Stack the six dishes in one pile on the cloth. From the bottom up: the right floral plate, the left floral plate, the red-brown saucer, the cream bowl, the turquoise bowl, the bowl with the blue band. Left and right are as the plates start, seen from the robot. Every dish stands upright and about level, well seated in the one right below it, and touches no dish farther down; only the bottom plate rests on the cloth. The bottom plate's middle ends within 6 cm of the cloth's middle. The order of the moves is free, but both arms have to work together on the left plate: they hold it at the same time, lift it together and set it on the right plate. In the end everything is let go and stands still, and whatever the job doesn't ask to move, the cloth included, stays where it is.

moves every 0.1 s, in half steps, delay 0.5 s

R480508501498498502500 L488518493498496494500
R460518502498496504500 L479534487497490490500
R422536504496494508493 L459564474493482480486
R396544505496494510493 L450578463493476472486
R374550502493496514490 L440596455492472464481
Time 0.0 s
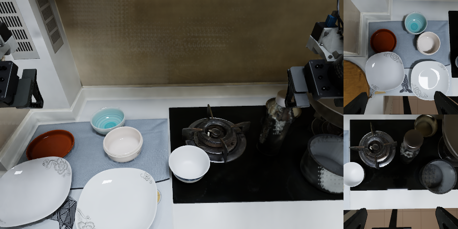C541 R564571338500589546600499502092 L425568337499587549600499503093

R366554501493498516493 L438606455494470458488
R362558503491500516491 L438612457494470456483
R360562505489502517494 L438616461494470454488
R357570507487502517491 L436622463492470452482
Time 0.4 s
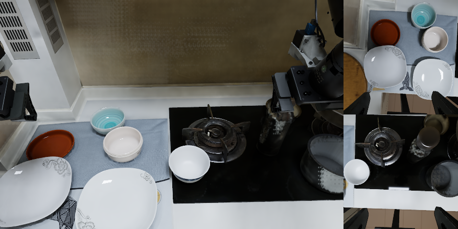C541 R556576340495590542600501508088 L419578334500590543599494513083

R358574505485502515493 L434622463494468454487
R358572503485500515491 L438610467496470458485
R358572505485498515494 L443600471496472462490
R358572503485498515491 L457574482499480472491
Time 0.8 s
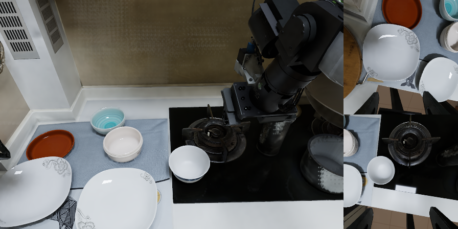C541 R531585341485591539598509518075 L405598324510593536590476537059

R354574501483496515493 L469552488501486480495
R350568498485494517491 L484522499507492488500
R346558504487492519493 L490506505508496494500
R339544508489490521491 L494496510508500498500
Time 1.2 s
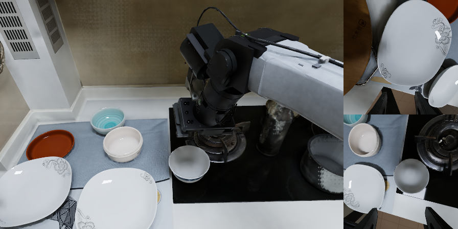C541 R506596343475591533596518522063 L393620316525592531571461558037

R337542510489490523493 L495494512508500498500
R336546506489490523491 L495494512508500498500
R336548504489488523494 L493494512508500498500
R348544502489488521492 L494494510506500500500
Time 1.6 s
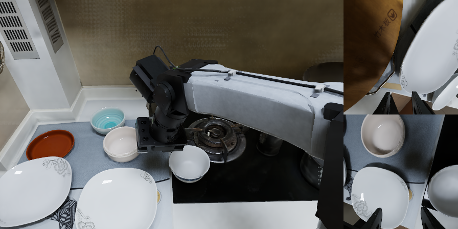C541 R482611343470592524594524525051 L388630312533590530561456565031

R358538501489490519494 L492494508
R388524500491492518495 L492494506
R412514498493494514500 L492494504
R444498497497496512500 L494496502
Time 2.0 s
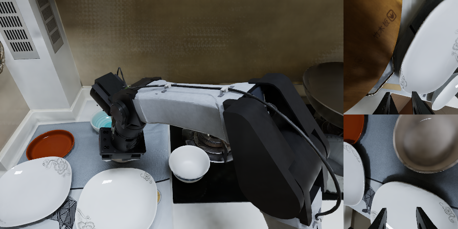C541 R460621346461590518590533528040 L388630312533589531561455565031

R466490496500496508500 L496498502
R478488495500498506500
R478490497500498506500
R480492495500498506500
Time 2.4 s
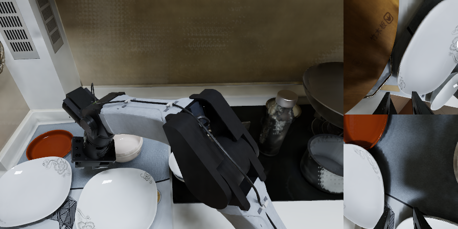C541 R438632347454588510586542531031 L388629313534588533561453564031

R480492495500498506500
R484494495
R488496497
R494500500
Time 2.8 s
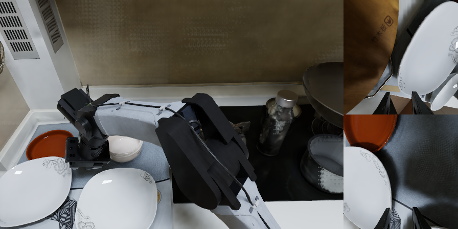C541 R434632347452587509585544531031 L388629314534588533561453563031

hold
hold
hold
hold
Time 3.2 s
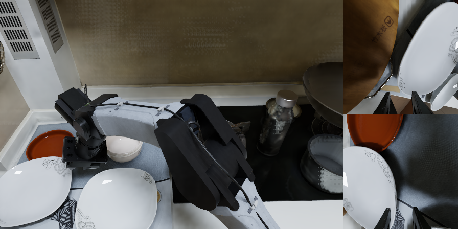C541 R433631346450586509584545531031 L388629314534588533561453563031

R494510500 L500512502
R486520497 L502524506
R476534497 L510540508
R470544496 L524554509496498494500
R472536501 L538556506495498490500
R478528503 L544548502493498486500
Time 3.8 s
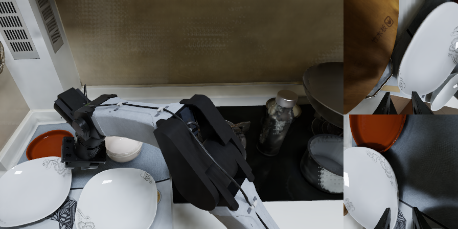C541 R432631346449586509583546531031 L387629314533588533562453563031

R488510507 L536532498495498488500
R496498506 L530522494495496488500
R500494506 L530520492495498490500
R500494506 L530520492495498490500
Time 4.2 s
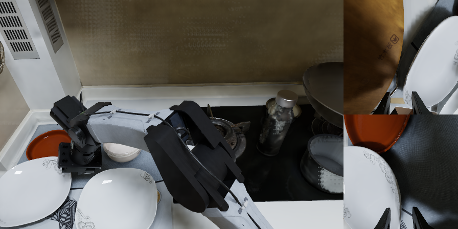C541 R428637346449586508583546531031 L384634317528589535564455562031

R500496504 L530520492495500490500
R502496504 L531520490495500490500
R504500502 L529520489495500490500
R504500502 L529520487494500492500
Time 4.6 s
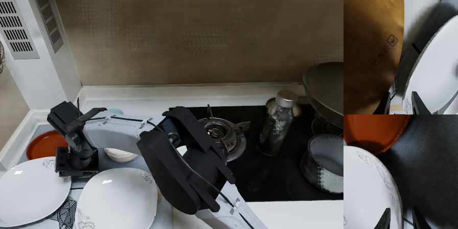C541 R425640345449586507583546531031 L386636318529589535563454563031

L527520487492500492500
L525518485492500492500
L511512489492500496500
L500500494
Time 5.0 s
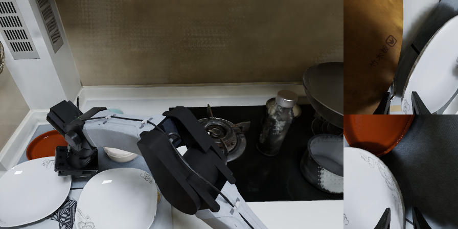C541 R425639346449586507583547531031 L386636318530588536563454563031

L496498498
L496498500
L496498500
L496498500
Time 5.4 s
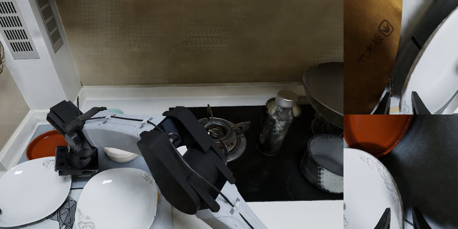C541 R425639346449586508583546531031 L390639317533588535561452563031

L496498500
L496498500
L496498500
L496498500
L496498500
R500500500496500508470 L496498502506500494470
R500500498493498518470 L498496502515500489470
R504498498491500520491 L496498504519500487491
R510502497491498516495 L494500504517498485494
R512486497494498508500 L494486502510498491495
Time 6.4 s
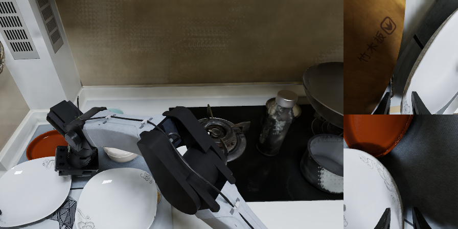C541 R425639346449586508583546531031 L390639317533588534561453564031

R512472495 L494472502506498494495
R516446495 L496446502
R516418499 L496424504
R538402502510502503496 L515412511510500506496
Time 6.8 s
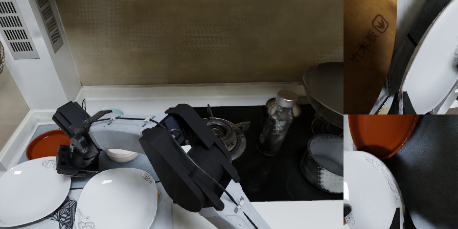C541 R423639346440580506578556529006 L391638317539583539559445559007

R556390507516504507496 L533402516515502513496
R594412499518508505497 L563424513515504513497
R619446492516510503497 L590458511516508509497
R635474485512512499497 L606486503510508504497
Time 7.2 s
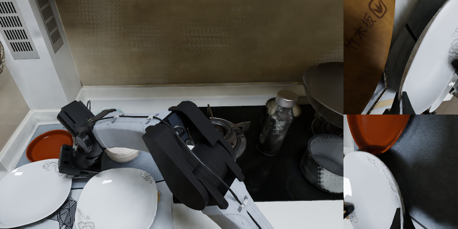C541 R426638344440580500578558524005 L393636315545581537555442560005

R635484483510512499497 L606492499508508504497
R633482483510512499497 L606490501510508504497
R633484483512512499497 L604492501510508504497
R629486484512512499497 L600494501510508504497
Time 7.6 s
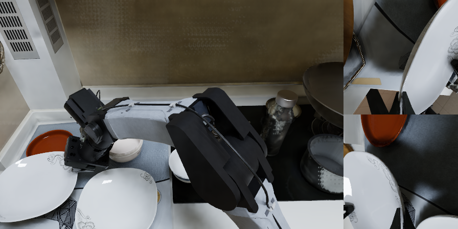C541 R436627341439579503578559521005 L402625314546581536558442557005

R623490482510512499497 L598496501508508504497
R607490487510508499497 L582496502508504504497
R591492489510506499497 L570498504506502504497
R569494491508504498497 L548498504506500504497
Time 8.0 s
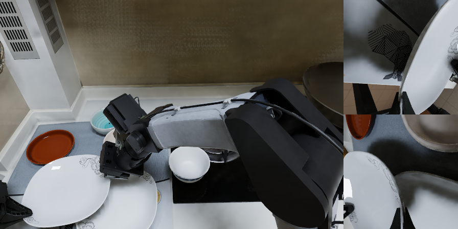C541 R455627337439579508579559516005 L419625312548581532562442553005

R552496493506502498497 L534498504
R532496498506500498497 L514500503504496502497
R518496501506498498497 L504500504504496502497
R512496501 L498500506504496502497
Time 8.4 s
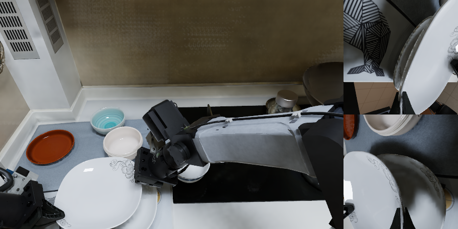C541 R477626333440579514580559510005 L439625311551581530566441546005

R512496501506498498497 L496500506504494504497
R512496503506498498497 L496500506504494504497
R510496503506498498497 L496500506504494502497
R508496502 L494500506504496504497
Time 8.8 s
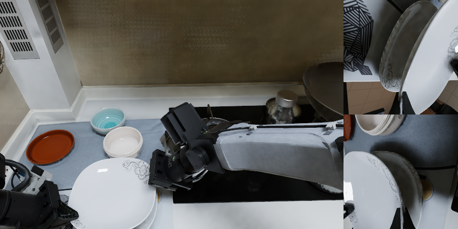C541 R484626331441579517580559508005 L445625311552581529568441544005

R506498500 L494500504
R504498500 L492500504
L492502504
L492502502
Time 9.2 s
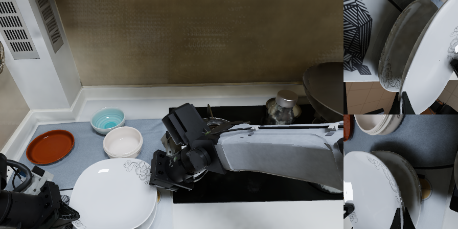C541 R485626331441579517580559508005 L446625311552580530568441543005

L492502502
L492502502
L492502502
L492502502
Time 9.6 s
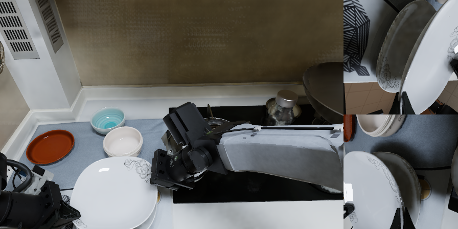C541 R485626332441578518580559509005 L446624311552580531568440543005

L492502502
R500512500 L492514502
R498524502 L490526503
R500538498 L490538501
R500548494494498498497 L490546496492498502497
R500550492492498498497 L490548492490496503497
R500548492492498498497 L491544490490496503497
R498534492492498498497 L488530491490496503497
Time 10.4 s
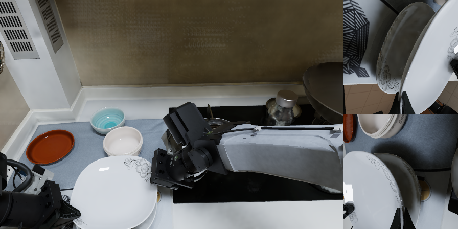C541 R485626332440578520580559511005 L446625312552579533568439541005

R498526492492498498497 L488520491490496505497
R498518494494498500497 L488514491492496506497
R498518494494498500497 L488514491492496506497
R498518494494498500497 L488514491492496506497
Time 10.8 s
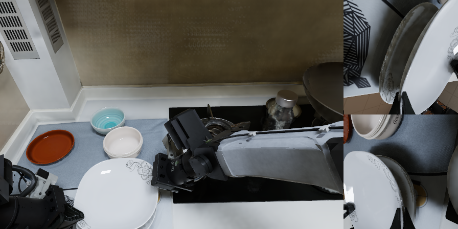C541 R485630333441578521580558511005 L447630313553578534567438540005

R498518494494498498497 L488512491492496506497
R498518494494498498497 L488512491492496506497
R498516494494498500497 L488512493494496506497
R498508494496498500514 L490506496494498506514
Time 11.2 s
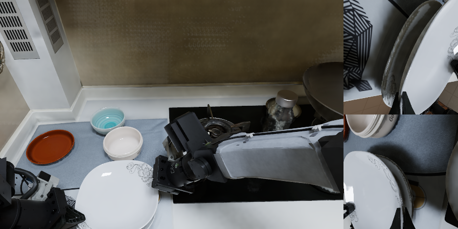C541 R485632333441578521581558511005 L447632313553578533567438540005

R498500496496500500509 L494500500496498504509
R504484500498502500505 L498480494498502500505
R504464508498506504500 L509460488502510492500
R505442516500508506500 L512434495511516487500
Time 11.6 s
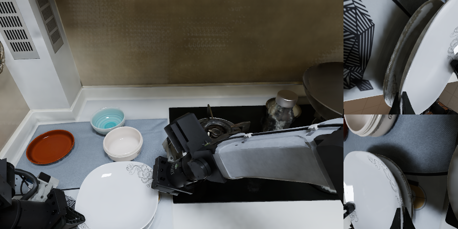C541 R485633333441578520580558511005 L446632312553579532567438542005

R503420526505510512500 L510420501519520487500
R489414564512502505500 L504430534528542503500
R473416595518494495500 L497448566535560518500
R451434634527482481509 L498472580533574530500
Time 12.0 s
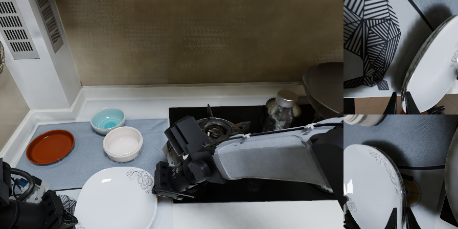C541 R487635330444581515583555513013 L440635311542586530568449552014

R446464653530476467509 L502488580528582535500
R444482665532474460511 L504494578524584539504
R443482669536472456507 L502496576522586543500
R448478658536474460507 L504498574520588545500
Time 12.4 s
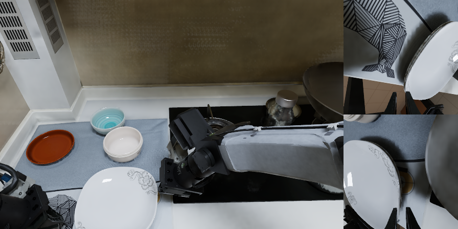C541 R491631329447584513585552513013 L435628309538588528569453554014

R451478644536476464500 L504500572518590545500
R458482610529482473500 L504504572514592547500
R464484584525488483500 L504506574512592549500
R475486553516498493500 L506508576512594549505
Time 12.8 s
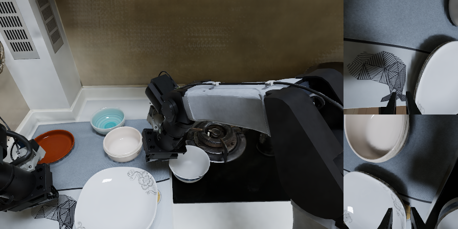C541 R483626352462592513589532533027 L427627325518594530594474522016

R478484533512504499500 L508510577507594550505
R481486519508508502500 L512512573504592548500
R481486517506510506500 L517514569502590544500
R479490515506510506500 L525512555498578532500
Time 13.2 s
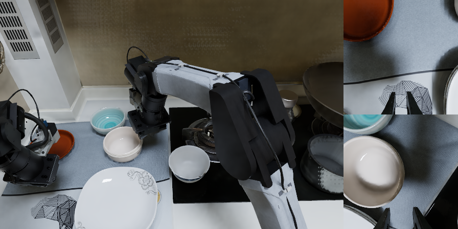C541 R477626371479596519585509551032 L419628338497593535599506491017

R479490515506510506500 L536514542495570522500
R483492511504510506500 L547514526492558510500
R488494507502510506500 L555514517492548500500
R494496506500508504500 L559512513492542494500
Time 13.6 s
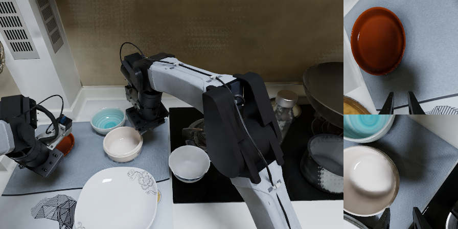C541 R477625375482596523583502556032 L412629351479586546585539465021

R498498504500506504500 L561512513495538490500
L561512513495536488500
L563512513495536486500
R502502498 L556512511495532486500
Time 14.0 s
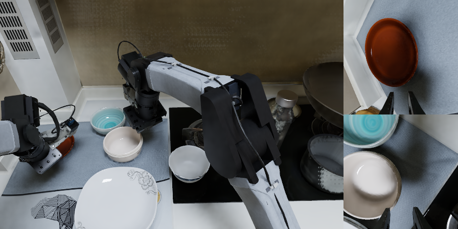C541 R475624376481595525584502555032 L408630356472582550570553452021

R502502496 L546506510499526486500
L537502512501520486500
R502502498 L530500510503514488500
R502502498 L522500507503510490500
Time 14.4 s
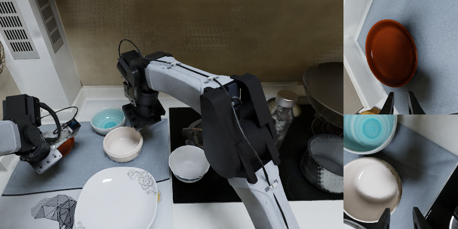C541 R474624377480595526585504552032 L409630356472582549566554448021

L516502503500506492500
L510500501500502494500
R504502498 L504500500
hold
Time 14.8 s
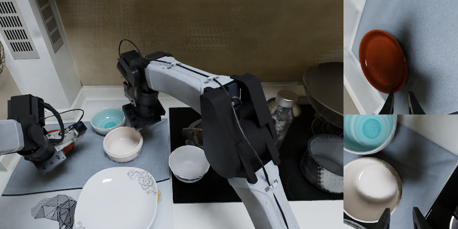C541 R474624377480595526586504552032 L413631357478584550562551441021

R502502498
hold
hold
L496514504
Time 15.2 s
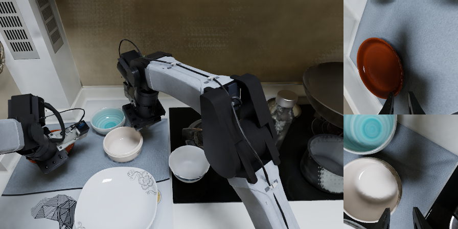C541 R474624377480595526586504552032 L415631358483585551562549438021

L496530506
L493546514
L491558514
L491554514
L491542514
L492520510
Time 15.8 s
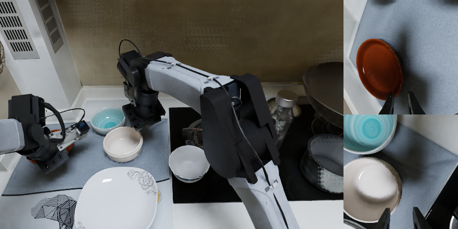C541 R474624377480595526586504552032 L415631358484585551562549438021

L492502510
L492498506
L494498504
L494500504
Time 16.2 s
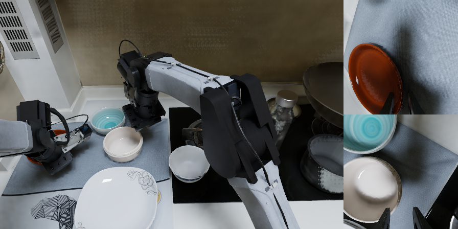C541 R474624377480595526586504552032 L414639362484585551562548438021

L496500500
hold
hold
hold
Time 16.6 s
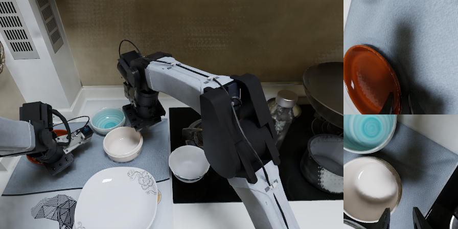C541 R474624377481595526586504552032 L414641363484585550562548438021

L498502498500500500479
L498502500500500500479
L498502498500500500495
L500506496
L500484496509500512500
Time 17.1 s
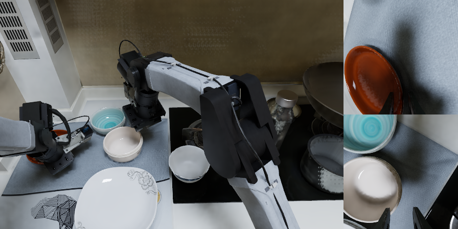C541 R474624377481595526586504552032 L414641364484585551562549438021

L498460496523500525500
L517444451519504523497
L538430414509512516498
L554426385505518512498
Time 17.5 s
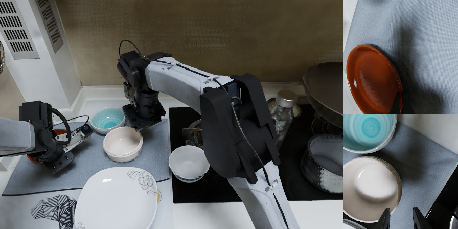C541 R474624377481595526586504552032 L414640364484584552562549439005

L562430375505522510498
L577446370506524508498
L585456372506526508498
L600470387506522506498
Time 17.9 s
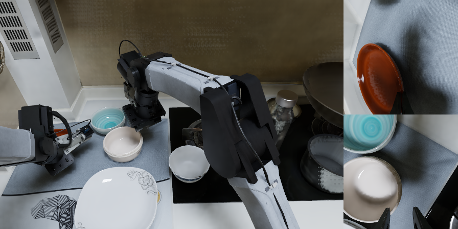C541 R474624377481595526586504552032 L415636361480579558558557443003

L609482401508514506498
L618500422508502504498
L613512434508488504498
L599512449512476503498
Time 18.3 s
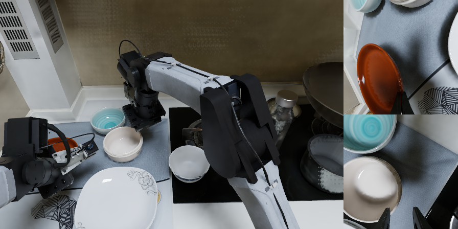C541 R474624377481595526586504552032 L428625339486578561550558436003

L586504464516470499498
L567480491524468491498
L554470505527472487498
L525470511523476489498
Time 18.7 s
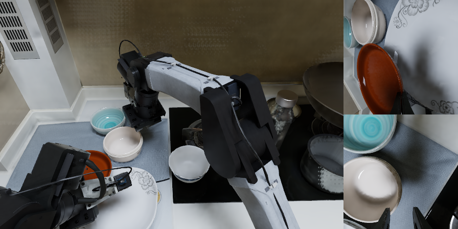C541 R474624377481595526586504552032 L453623321499579561532558425003

L507474514518484493498
L497474516518488497498
L497476514516494499498
L499476514514496501498
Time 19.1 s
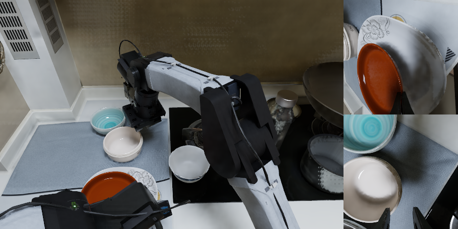C541 R474624377481595526586504552032 L469629311494581558531557424003

L499478514514498501498
L499480512512498501498
L500486508508498500498
L500490504
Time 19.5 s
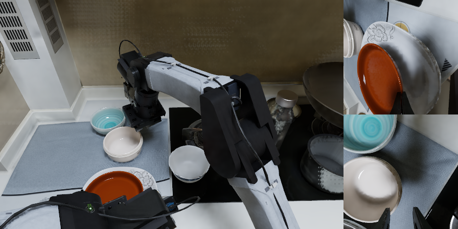C541 R474624377481595526586504552032 L471628311492580560538558428003

L500494502
hold
hold
hold
